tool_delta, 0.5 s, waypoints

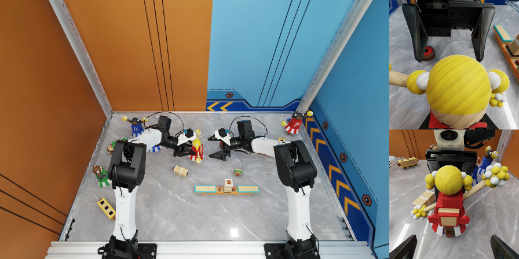R 79 790 552, -96 28 1, 0 -2 100, 92. L -4 796 544, 88 48 -1, -1 -1 -100, 40. Camera 883, 0 77 64, 100 0 0

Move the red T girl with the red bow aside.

R502492493503502501501 L503498501501500501460
